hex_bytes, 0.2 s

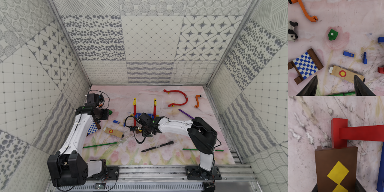R 9 848 378, -25 92 30, 2 -31 95, 46. L -268 711 424, -1 89 46, 100 0 0, 61. Camera 881, 0 77 64, 100 0 0

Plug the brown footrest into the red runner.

7FE7FC808800800800FFF800800800800800800542
